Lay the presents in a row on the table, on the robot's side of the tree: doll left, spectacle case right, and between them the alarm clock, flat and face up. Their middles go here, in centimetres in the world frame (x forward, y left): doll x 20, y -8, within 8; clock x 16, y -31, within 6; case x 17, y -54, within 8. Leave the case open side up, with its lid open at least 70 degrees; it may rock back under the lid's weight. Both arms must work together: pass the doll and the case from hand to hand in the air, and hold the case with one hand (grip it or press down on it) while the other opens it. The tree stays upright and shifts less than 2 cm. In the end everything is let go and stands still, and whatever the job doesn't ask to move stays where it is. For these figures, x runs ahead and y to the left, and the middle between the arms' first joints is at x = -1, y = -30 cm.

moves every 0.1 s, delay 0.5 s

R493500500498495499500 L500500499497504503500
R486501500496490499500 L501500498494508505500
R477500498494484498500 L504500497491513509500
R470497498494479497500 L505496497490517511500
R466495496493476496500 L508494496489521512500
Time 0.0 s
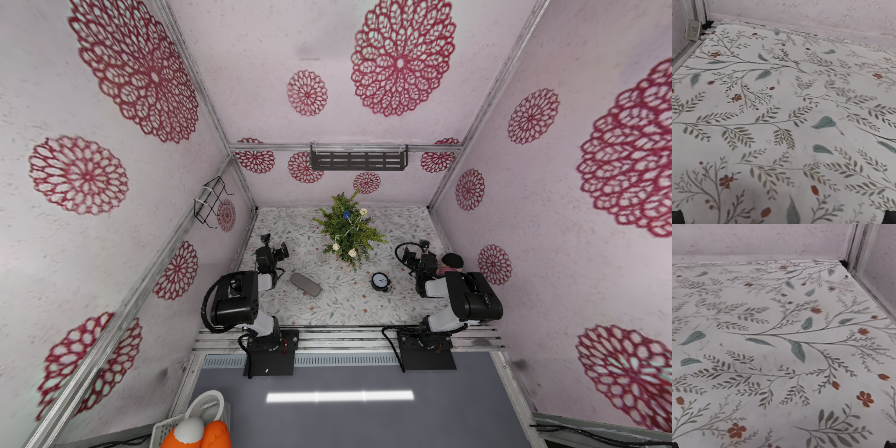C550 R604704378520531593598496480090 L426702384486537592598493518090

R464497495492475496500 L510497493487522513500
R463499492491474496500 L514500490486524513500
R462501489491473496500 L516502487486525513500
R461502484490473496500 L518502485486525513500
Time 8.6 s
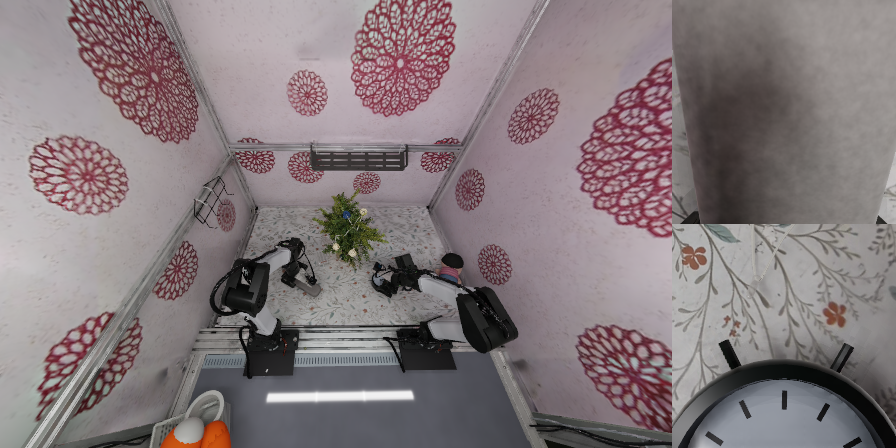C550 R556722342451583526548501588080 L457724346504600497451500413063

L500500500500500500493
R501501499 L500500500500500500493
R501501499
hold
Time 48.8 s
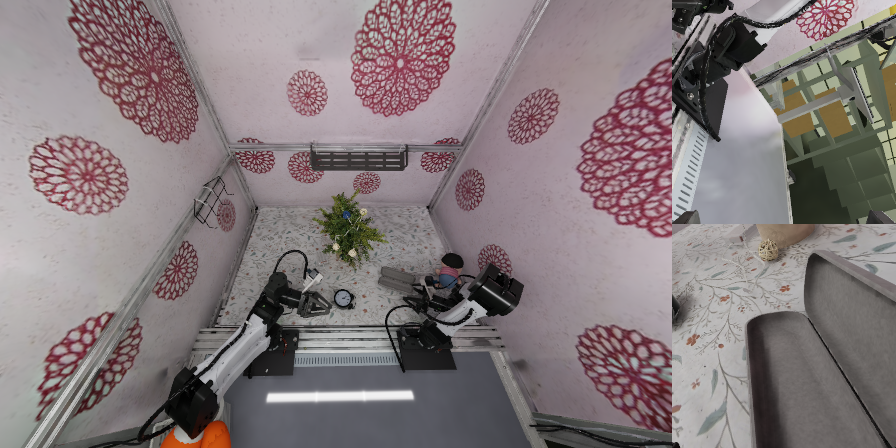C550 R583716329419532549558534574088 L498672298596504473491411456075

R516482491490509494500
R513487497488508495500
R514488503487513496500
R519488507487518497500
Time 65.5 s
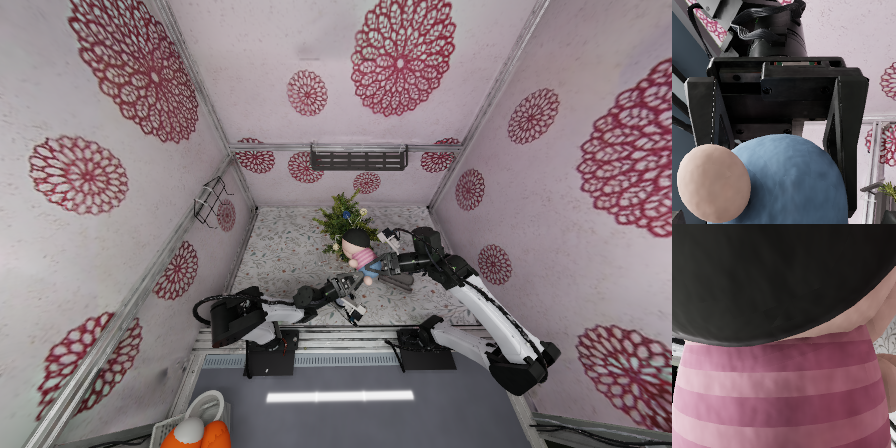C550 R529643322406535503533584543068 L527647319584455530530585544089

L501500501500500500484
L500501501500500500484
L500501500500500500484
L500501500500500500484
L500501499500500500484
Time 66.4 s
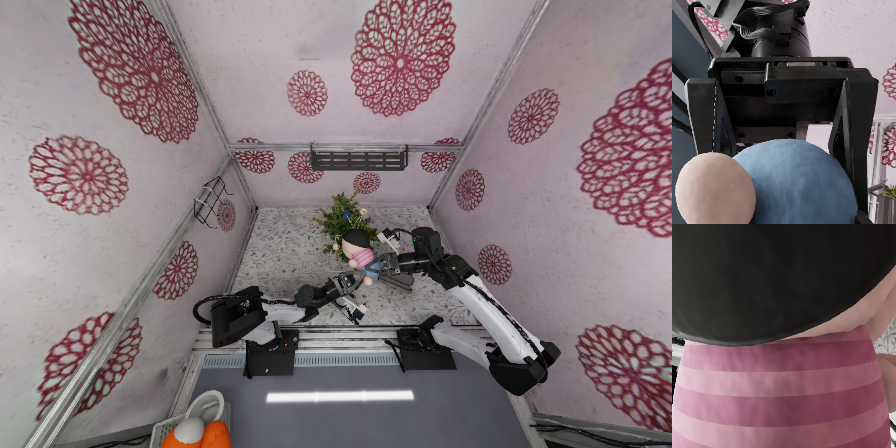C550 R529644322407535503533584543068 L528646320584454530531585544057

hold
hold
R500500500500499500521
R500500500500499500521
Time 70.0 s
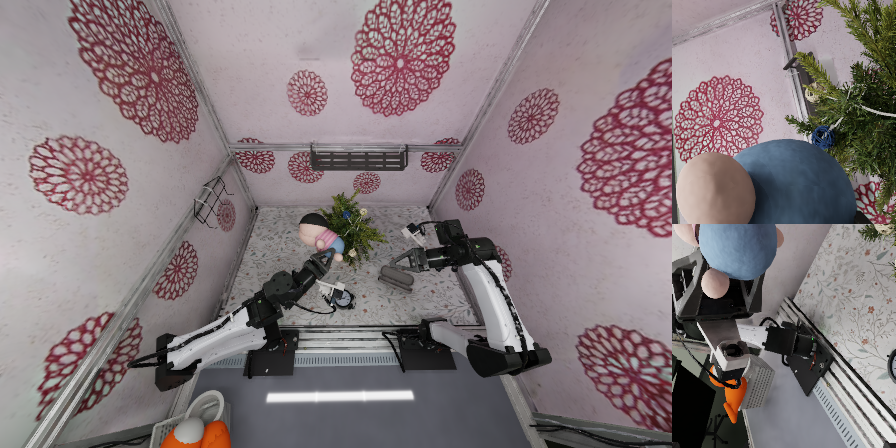C550 R547637322406535502532584543088 L497636333563501577473594521057

L482546499477495519490
L483544497477496518490
L485542494477496516490
L485541493477496515490
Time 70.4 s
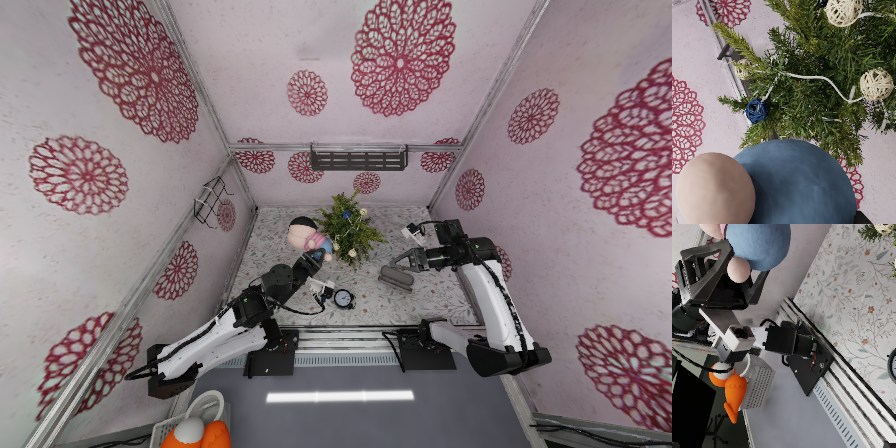C550 R547637322406535502532584543088 L488645335552527581454589500056

L485542490477497515490
L484540489477497515490
L484539487477497514490
L484538485477497514490
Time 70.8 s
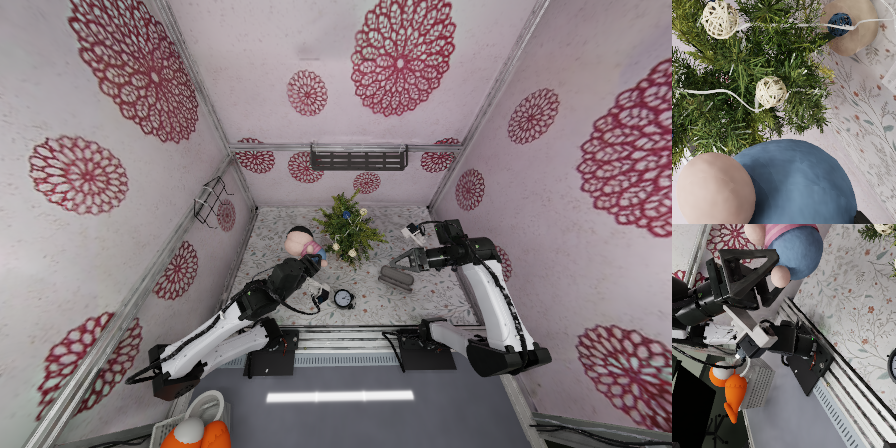C550 R547637322406535502532584543088 L484659335540554574438576479056

L483538483477496514490
L482538481476496514490
L480540479476496514490
L478542477475496515490
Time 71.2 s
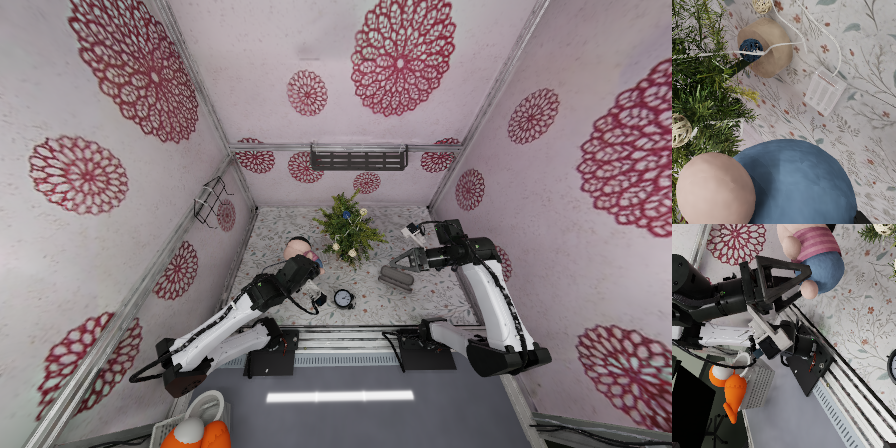C550 R547637322406535502532584543088 L480673333528574561429558461056

L479545478479497513490
L480549480482498512490
L483544483486498510490
L489539490491499506490
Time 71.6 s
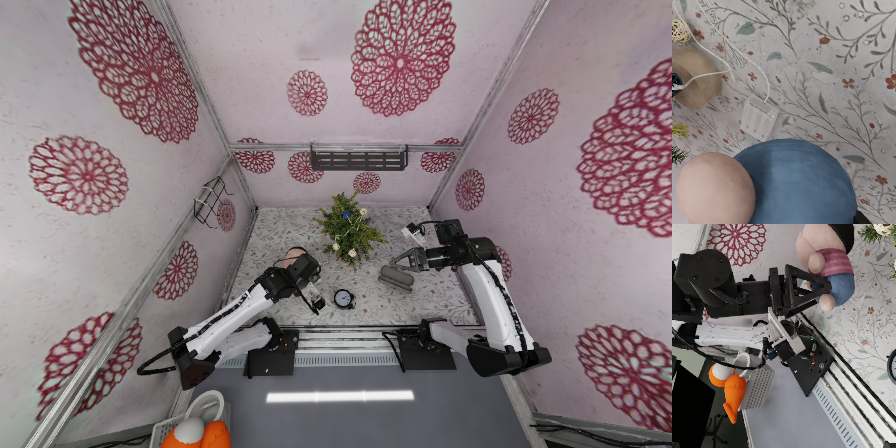C550 R547637322406535502532584543088 L476685330515589543424538448056

L495537495495499503490
L497535497497499502490
L497532498498500502490
L499520499
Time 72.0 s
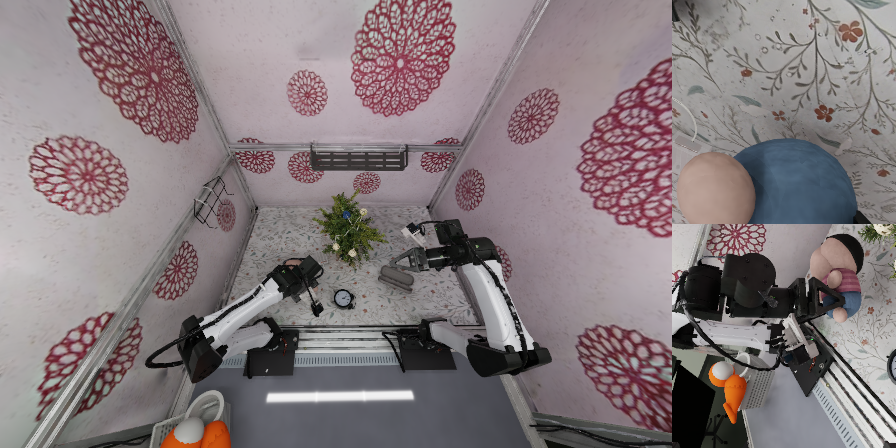C550 R546637322406535502532584543088 L471699325503596528422520441056

L499510499
L498504499
L496504497497500503490
L494504495496500504535
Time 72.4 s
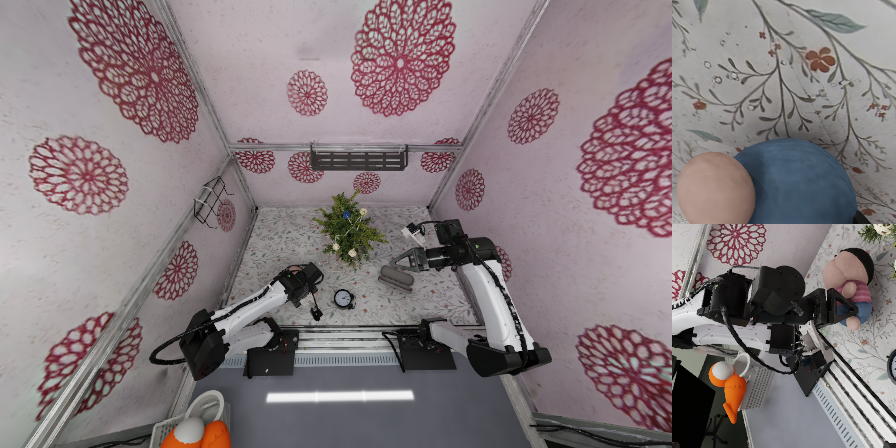C550 R546637322406535502532584543088 L470710324502597526422518440056

L493505494496500504535
L494504494496500504523
L494502494497500503500
L495502495497500503500
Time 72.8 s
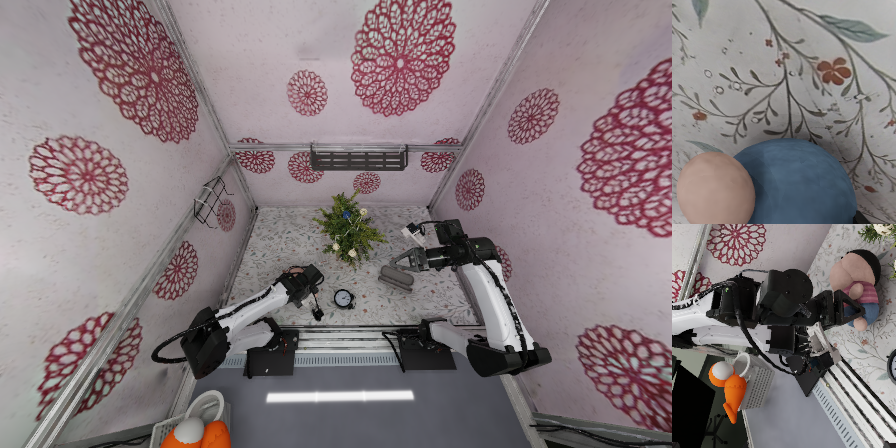C550 R546637322406535502532584543088 L472711325504596528422521441055

L497500497
L498485495
L500472493
L501463493
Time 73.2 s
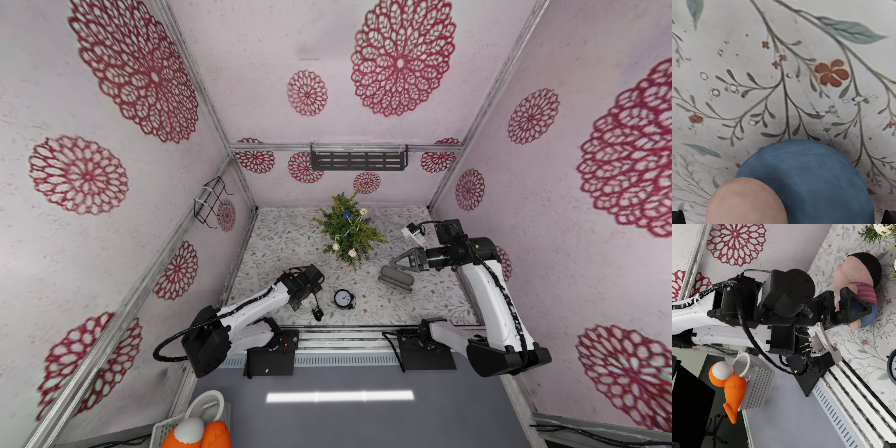C550 R546637322406535502532584543088 L471712325502597526422518440089

L501470494
L497476493
L496481492
L498479494
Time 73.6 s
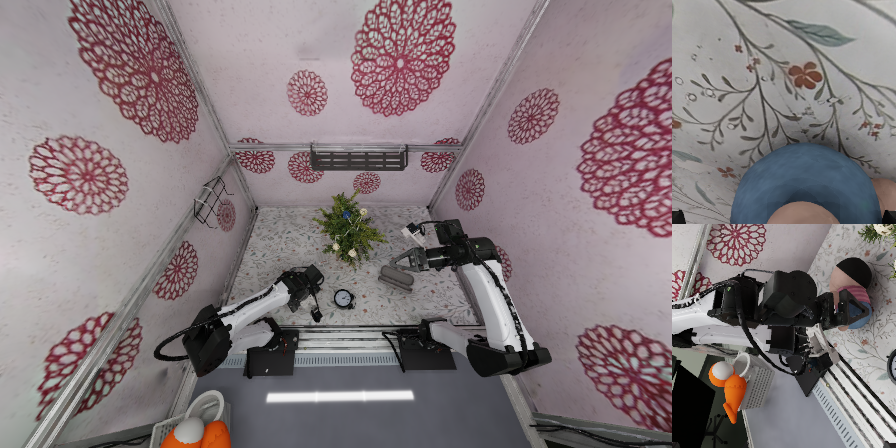C550 R546637322406535502532584543088 L469710323500597523422514439089

L500480495
L499482496
L500485497
L500486498
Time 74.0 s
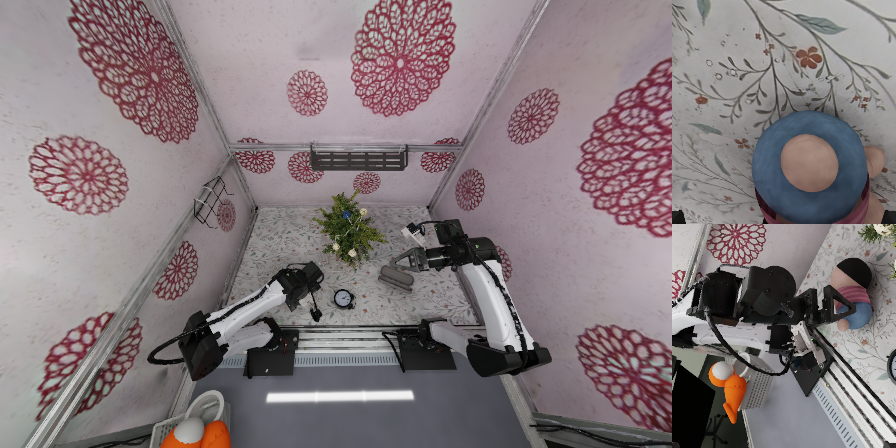C550 R546637322406535502532584543088 L470702321500597523422514440089

L501486498
L501486498
L501487499
L501490500
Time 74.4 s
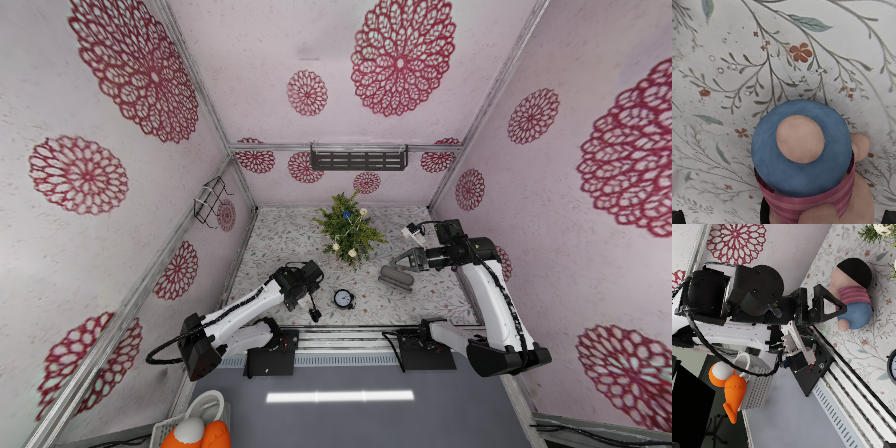C550 R546637322406535502532584543088 L469697320500597523422514439089

L501492501
L502494501502500498500
L502494501502500498500
L503494502503500498500
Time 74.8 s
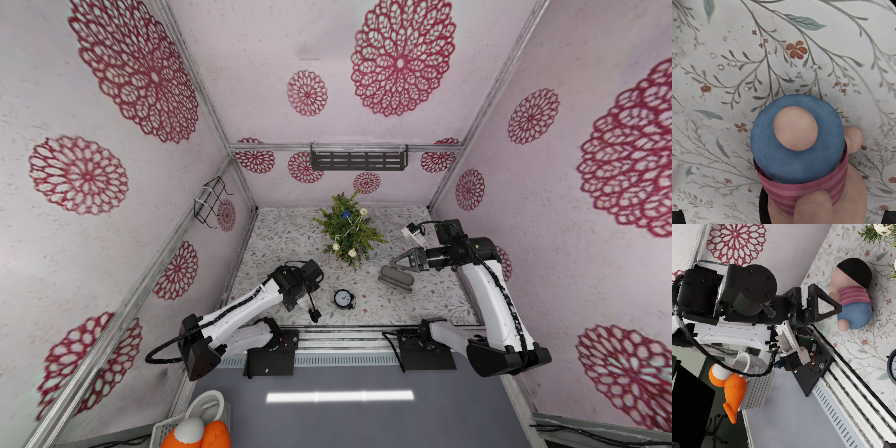C550 R546637322406535502532584543088 L469695319499597522422513439089

L503494502503500498500
L503495502502500498500
L502496502
L501498501
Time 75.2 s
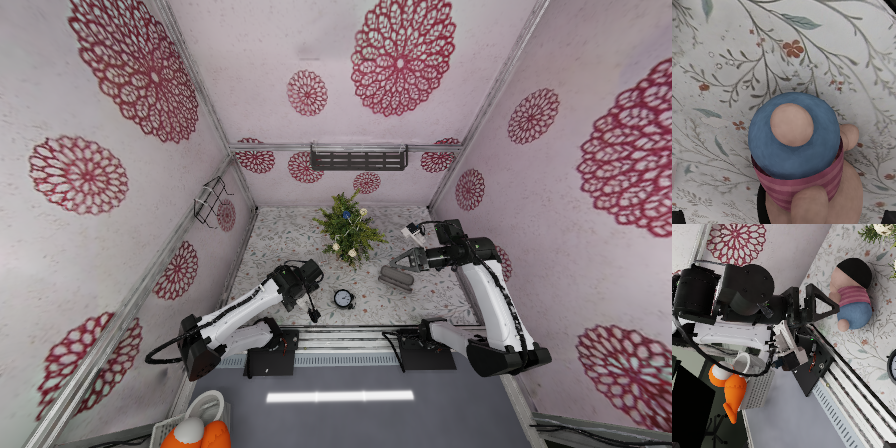C550 R546637322406535502532584543088 L469694319499598522422513439089

hold
hold
hold
hold
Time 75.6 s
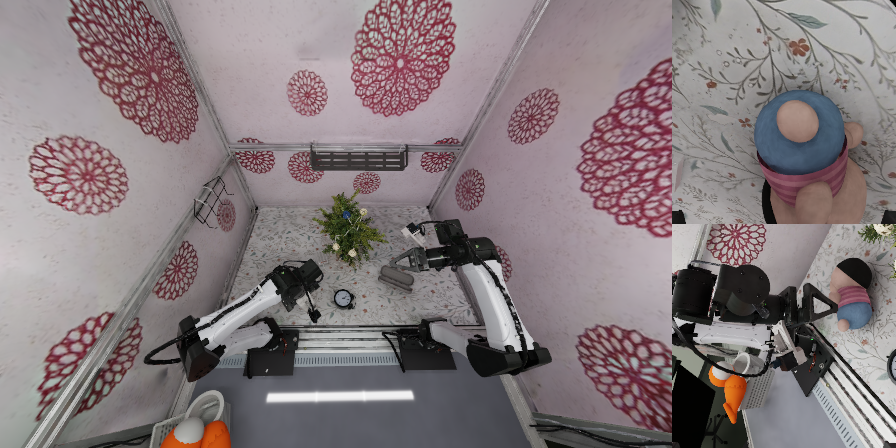C550 R546637322406535502532584543088 L470693319501597524422515440089

hold
hold
hold
hold
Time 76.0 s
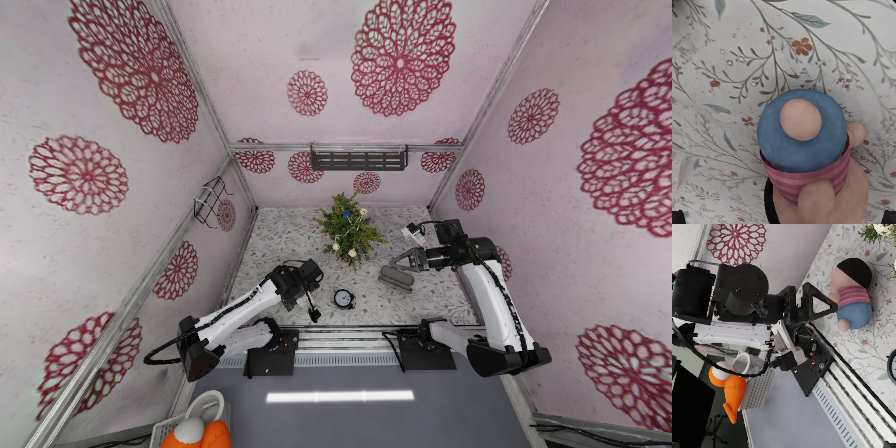C550 R546637322406535502532584543088 L470693319501597524422516440089

hold
hold
hold
hold
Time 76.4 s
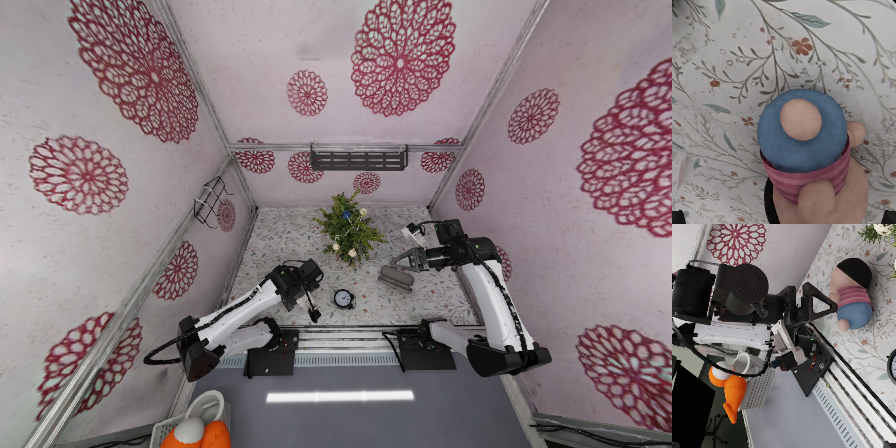C550 R546637322406535502532584543088 L470693319501597524422516440089

hold
hold
hold
hold
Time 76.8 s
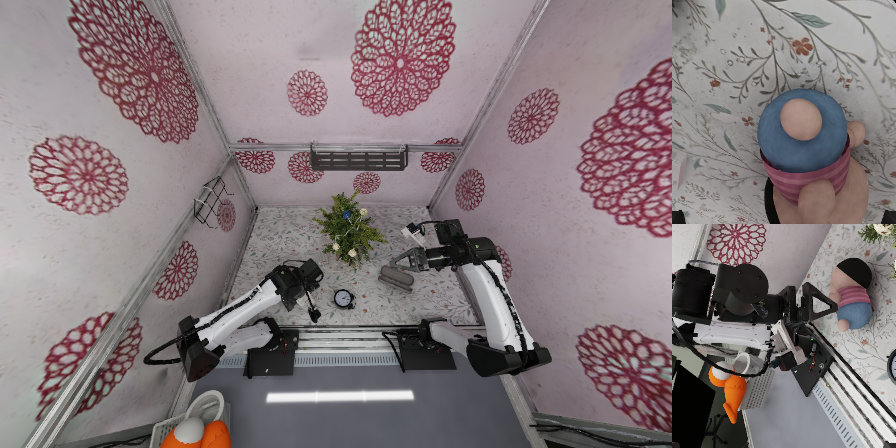C550 R546637322406535502532584543088 L470693319501597524422516440089

done
